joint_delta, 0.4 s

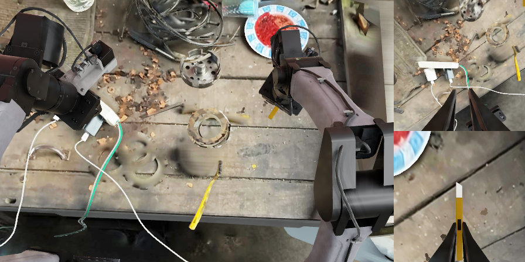R joints 9 118 84 -41 11 38, 439 -208 19, 27 -14 -95, -51 -86 -1, 11. L joints -5 85 82 -70 10 28, 312 200 190, 27 -19 -94, -56 -83 1, 24. Camera 48 -23 811, 35 2 -94, 7 -100 0

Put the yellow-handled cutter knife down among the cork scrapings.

R506507506500523507489 L500500501500500500501
